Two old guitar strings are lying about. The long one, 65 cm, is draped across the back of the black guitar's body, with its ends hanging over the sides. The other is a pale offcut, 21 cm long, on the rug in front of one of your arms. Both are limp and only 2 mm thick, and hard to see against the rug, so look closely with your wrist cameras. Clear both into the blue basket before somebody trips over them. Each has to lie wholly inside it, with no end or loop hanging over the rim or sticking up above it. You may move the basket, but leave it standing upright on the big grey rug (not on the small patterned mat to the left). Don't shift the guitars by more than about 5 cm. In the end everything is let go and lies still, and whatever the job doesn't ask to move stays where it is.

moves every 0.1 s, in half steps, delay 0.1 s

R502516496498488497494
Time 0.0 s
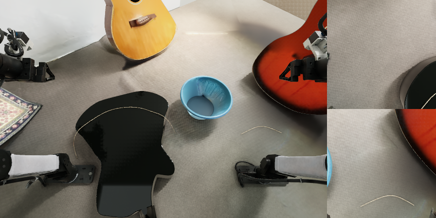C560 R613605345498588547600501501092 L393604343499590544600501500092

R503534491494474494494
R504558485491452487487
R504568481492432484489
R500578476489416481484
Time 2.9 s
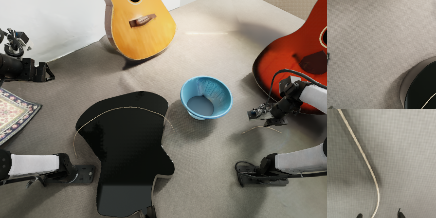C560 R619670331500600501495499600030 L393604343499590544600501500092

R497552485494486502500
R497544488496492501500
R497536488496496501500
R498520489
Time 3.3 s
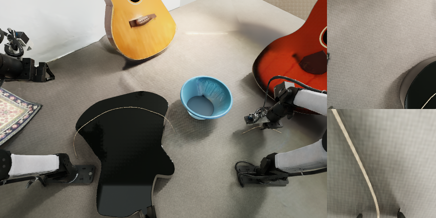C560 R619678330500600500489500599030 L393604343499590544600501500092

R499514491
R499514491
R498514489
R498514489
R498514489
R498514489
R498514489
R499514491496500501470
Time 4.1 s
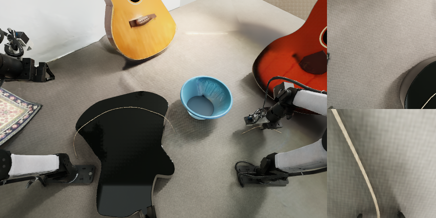C560 R619678330500600500488500599030 L393604343499590544600501500092

R498512489496500501470
R497512488497500502491
R497506488
R495506486
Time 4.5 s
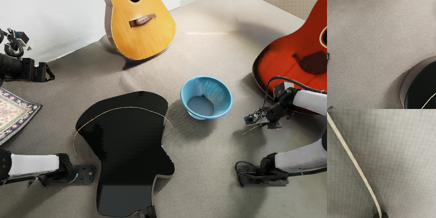C560 R619678331500600501488499599002 L393604343499590544600501500092

R497506488
R494482487499506503499
R491458490501510502499
R487412499509520503499
R488374518522530500499
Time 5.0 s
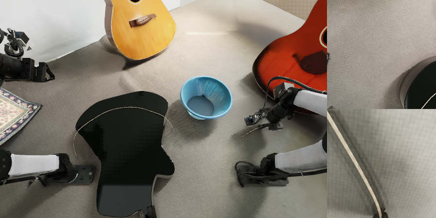C560 R618676327499600497489503599002 L393605343499590544600501500092

R489342537532538500499
R484332537534544501499
R474334537532548505499
R461336536532550508499
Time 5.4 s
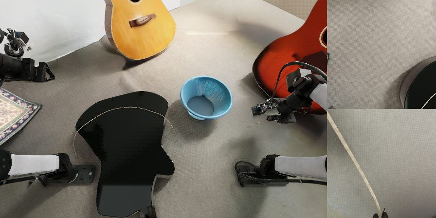C560 R616653328501600506503494600002 L393605343499590544600501500092

R438348540530556516499
R415358543529562521499
R387388547526568531499
R369416552520574537499
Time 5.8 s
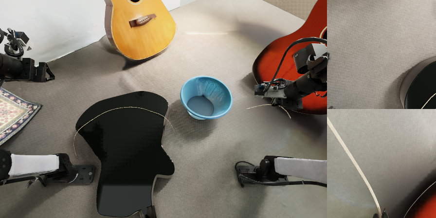C560 R605629334500598519523482596002 L393605343499590544600501500092

R356454551510574544499
R352472549506574549499
R350478550505574550499
R350478550504572553499
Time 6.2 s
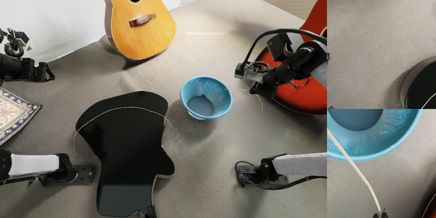C560 R581624343490596527550481585002 L393605343499590544600501500092

R357478548505568550499
R368480543501564548499
R397478533500554539499
R425478529500546532499
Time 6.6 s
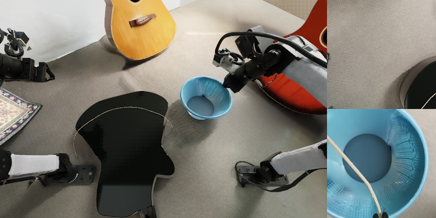C560 R557624351479592534572491568002 L393605343499590544600501500092

R460476520502532521499
R481474515503522515499
R495474513504516509499
R496472512506512508499
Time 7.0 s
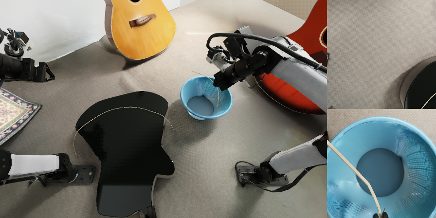C560 R550625353476591535581499559002 L393605343499590544600501500092

R496474512506508508499
R495474511506508506499
R497480509505506504499
R499488506
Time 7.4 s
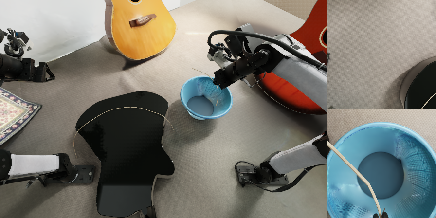C560 R550622354475589537583500556002 L393605343499590544600501500092

hold
hold
hold
hold
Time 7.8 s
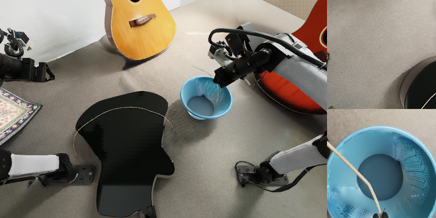C560 R550621354475589538584500555002 L393605343499590544600501500092

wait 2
R500520500497498499499
R503542501
R506584498491498494499
R515622487482498488499
R519638485479500487499
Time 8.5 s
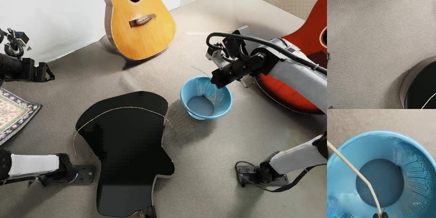C560 R548626356474588540584500555002 L393605343499590544600501500092

R520646487479498487499
R520650487478498486499
R517648486479498487499
R514638488481498489499
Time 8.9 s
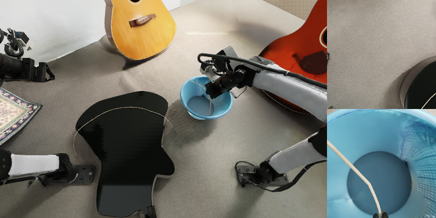C560 R548647357478591534584500555002 L393605343499590544600501500092

R510630486483498490499
R510608486486498493499
R513592484488498493499
R517562482489498495499
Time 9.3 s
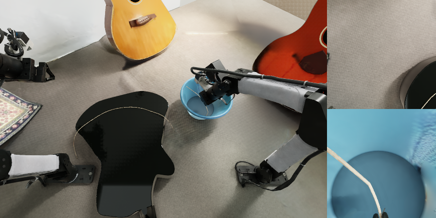C560 R547663358480593531584500555002 L393605343499590544600501500092

R519542478489500495499
R517528479491500494499
R518526480492500496499
R518526480492498496499
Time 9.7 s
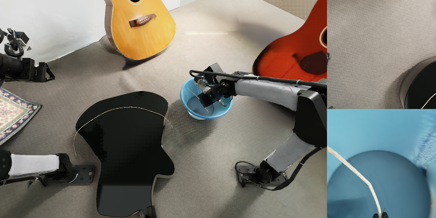C560 R547667358481594530584500555002 L393605343499590544600501500092

R518526480492498496499
R513520484493498497499
R509512492
R504506495
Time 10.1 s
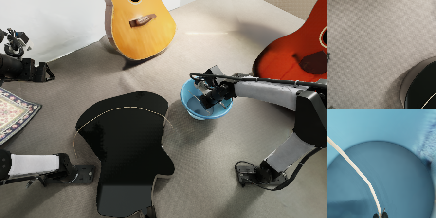C560 R549669356482595527584500555002 L393605343499590544600501500092

R502504496
hold
hold
hold
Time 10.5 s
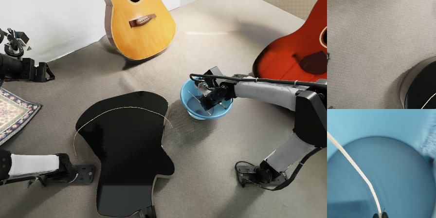C560 R549670355483595527583499556002 L393605343499590544600501500092

hold
hold
hold
hold
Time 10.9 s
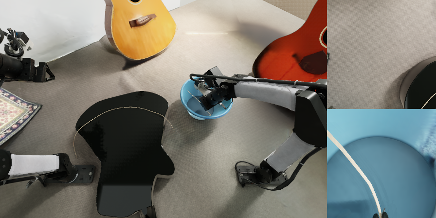C560 R549670355483595526583500556002 L393605343499590544600501500092

hold
hold
R501498502500502500532
R501498502500502500532
R501498502500502500518
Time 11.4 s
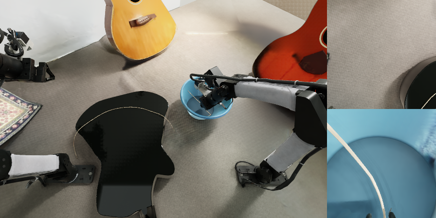C560 R549670355482595526583500556023 L393605343499590544600501500092

hold
hold
hold
hold
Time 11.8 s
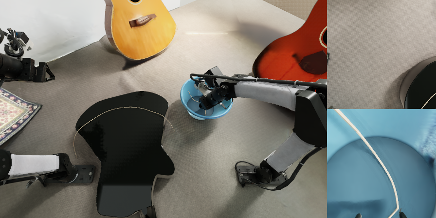C560 R549670355482595526583500556032 L393605343499590544600501500092

hold
hold
hold
R498472501
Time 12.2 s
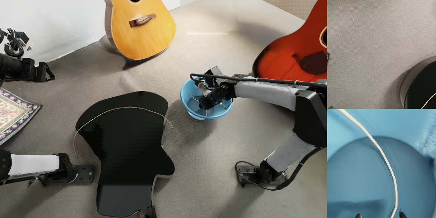C560 R549670355482595526583500556032 L393605343499590544600501500092

R498446501503500501500
R491390511509500506500
R481338522517500510500
R451310521522492514500
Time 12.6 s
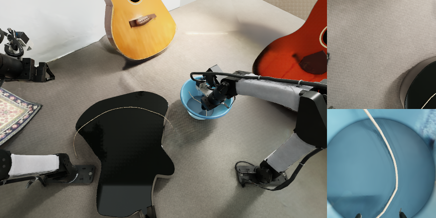C560 R551665352487597520583500556032 L393605343499590544600501500092

R427312513524486515500
R382372493519472511500
R347426473516460506500
R330480463509454499500
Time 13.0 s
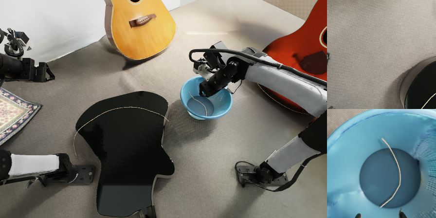C560 R539639353478594527578500563032 L393605343499590544600501500092

R332514459503454493500
R335520462506452494500
R333512463509450496500
R340508463511450498500
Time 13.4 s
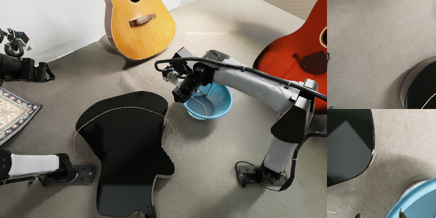C560 R512642346475595520560500580032 L393605343499590544600501500092

R344508463511452498500
R374506471509460499500
R399502476508466502500
R439496485508478502500
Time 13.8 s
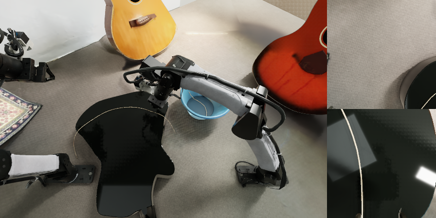C560 R489645341473595515541497591032 L393605343499590544600501500092

R464490493508486504500
R480488492507490503500
R484490491506490501500
R486494490506492501500
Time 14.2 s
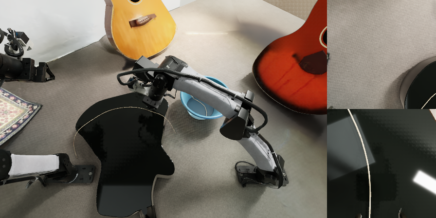C560 R485645341472595515537496593032 L393605343499590544600501500092

R484500491506492501500
R489502491503494501500
R494504492
hold
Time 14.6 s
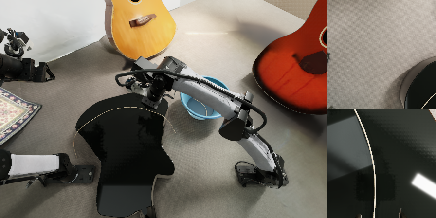C560 R483644339471594515534495594032 L393605343499590544600501500092

hold
hold
R501496502
R501496502
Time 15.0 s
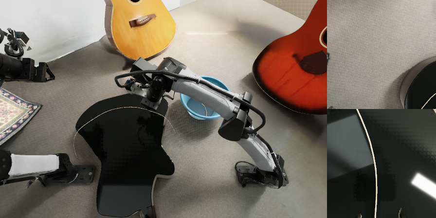C560 R483645339471595515534495594032 L393605343499590544600501500092

R501496502
R501496502
R500496500
R500496500
R500496500
R500496500
R500496500
R500496500
R500496500
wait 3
R502518496495502496500
R506538491488504493500
R505556489486506493500
R507574488484506491500
R508578487484504491500
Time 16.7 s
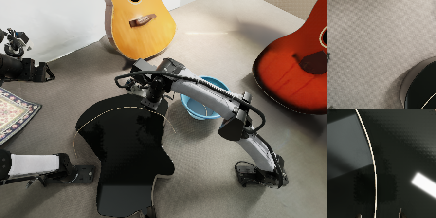C560 R483648339472595515534496594032 L393605343499590544600501500092

R509562489488504493500
R508534490492504498500
R509522489492504498500
R512522489491502497500
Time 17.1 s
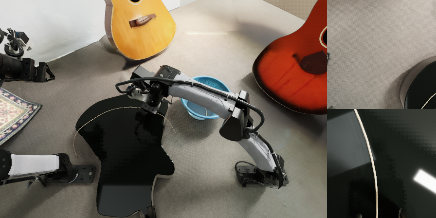C560 R483654339474596513535497594032 L393605343499590544600501500092

R510522491491502497500
R510522491491502497500
R510520491491502497500
R510520491491502497500
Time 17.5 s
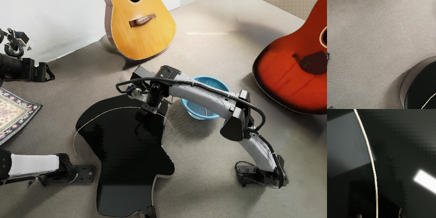C560 R483654339474596513535497593032 L393605343499590544600501500092

R509520489492502496500
R509520489492500496500
R510520491491500494500
R510520491491500494500
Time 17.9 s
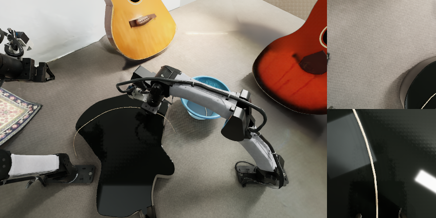C560 R483654339473595513536497593032 L393605343499590544600501500092

R508516490492500496467
R506510491492500496467
R508510502498500494491
R507510507501502494500
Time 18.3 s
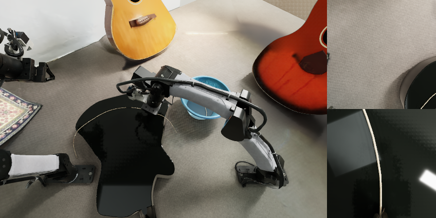C560 R483655337473596509535502594001 L393605343499590544600501500092

R504508509
R504508509
R506482508506502501499
R507456507508504504499
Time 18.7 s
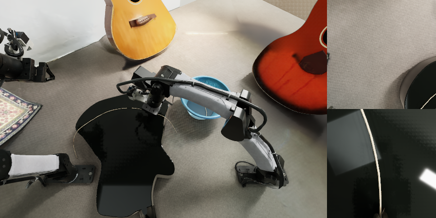C560 R484655337473596508535502594001 L393605343499590544600501500092

R512406504513506513499
R517354503520506523499
R518302505529508536499
R524274500532508544499
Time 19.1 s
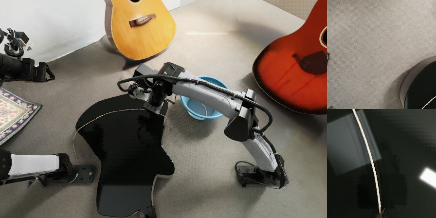C560 R486647336471595510536501593001 L393605343499590544600501500092

R532276498532510548499
R535292495531510549499
R542306494530510548499
R547310495530510548499
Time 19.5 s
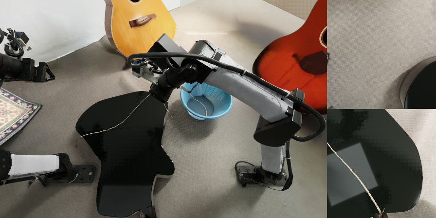C560 R489614335449583524539498592001 L393605343499590544600501500092

R550308495529510550499
R554306495529510550499
R558306492527512551499
R560306496527512551499
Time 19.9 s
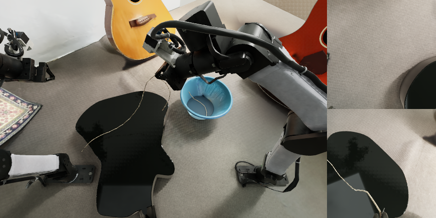C560 R494587332431564534541496591001 L393605343499590544600501500092

R571304505527516551499
R586300510529520553499
R606310518527526551499
R620320520527530547499
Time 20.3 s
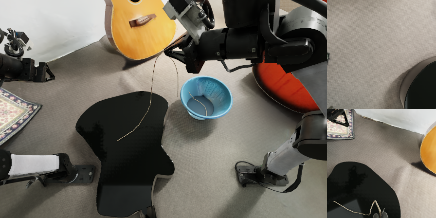C560 R501564332421543543546496589001 L393605343499590544600501500092

R633346529524534539499
R641368533520536533499
R642392535516538528499
R639406531514536524499
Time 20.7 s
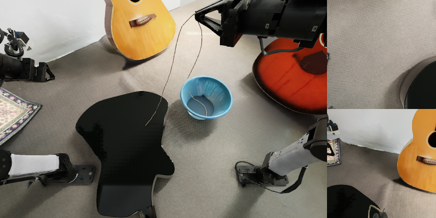C560 R518546338423527558559497580001 L393605343499590544600501500092

R633420526512536518499
R627428520510534515499
R617434515511532512499
R608442517509530510499
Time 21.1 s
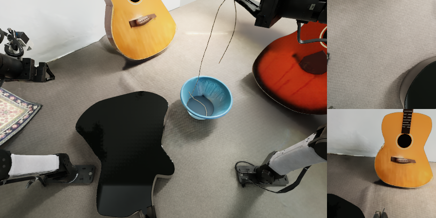C560 R537539345433523571573499569001 L393605343499590544600501500092

R588460520507528507500
R575470522506524506499
R551474511506518506499
R533472502507510507499
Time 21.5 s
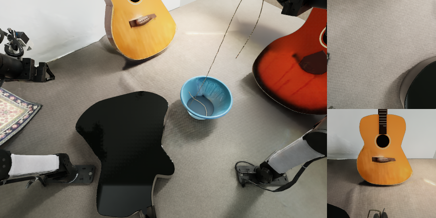C560 R549536349443523579581499558001 L393605343499590544600501500092

R521472495509506506499
R520474494509506506499
R517474493508506504499
R517474493506506506499
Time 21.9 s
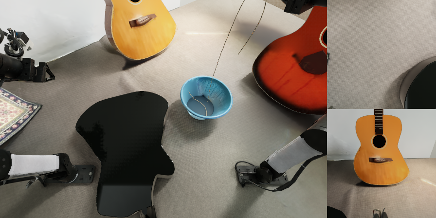C560 R551536349444522580582500557001 L393605343499590544600501500092

R517476493506504506500
R511488498
R506498501
hold
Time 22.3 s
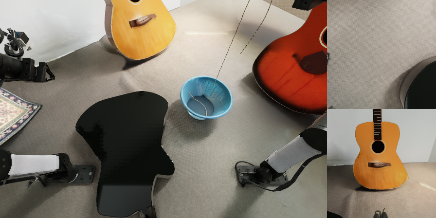C560 R552533348445518581583500556001 L393605343499590544600501500092

hold
hold
hold
hold
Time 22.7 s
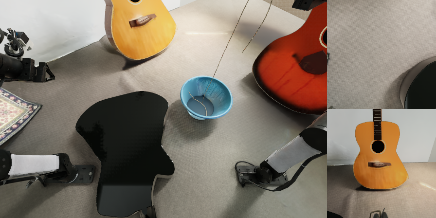C560 R552533348445518581583500556001 L393605343499590544600501500092

hold
hold
hold
hold
